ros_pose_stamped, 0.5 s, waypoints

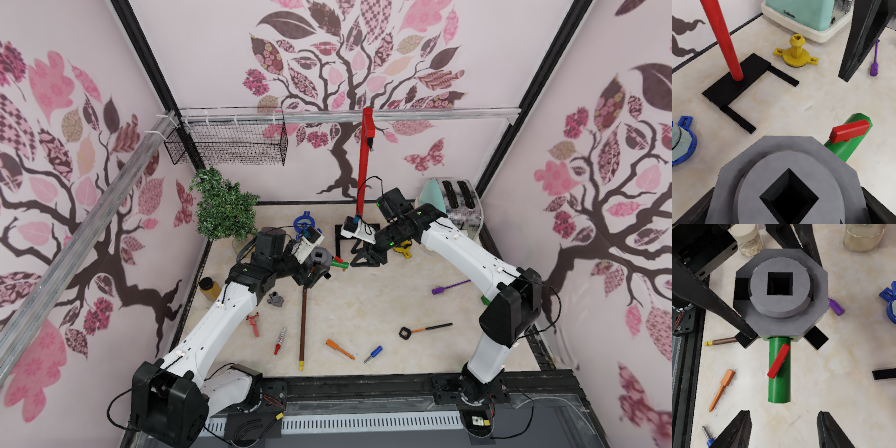R 297 3 245, -2 71 -70, 98 -13 -16, 42. L 299 113 230, 50 -65 -57, -80 -61 -1, 78. Camera -127 63 894, 65 -1 -76, -3 -100 -1
right_pose: {position: {x: 0.2967, y: 0.0028, z: 0.2454}, orientation: {x: -0.712, y: -0.586, z: -0.237, w: 0.306}}
right_gripper: {position: 0.0416}
left_pose: {position: {x: 0.2993, y: 0.1133, z: 0.2297}, orientation: {x: 0.794, y: -0.396, z: 0.414, w: 0.202}}
left_gripper: {position: 0.0781}

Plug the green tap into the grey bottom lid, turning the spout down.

right_pose: {position: {x: 0.2909, y: -0.0001, z: 0.2584}, orientation: {x: -0.706, y: -0.584, z: -0.247, w: 0.315}}
right_gripper: {position: 0.0429}
left_pose: {position: {x: 0.2985, y: 0.1129, z: 0.2294}, orientation: {x: 0.793, y: -0.399, z: 0.412, w: 0.205}}
left_gripper: {position: 0.0373}
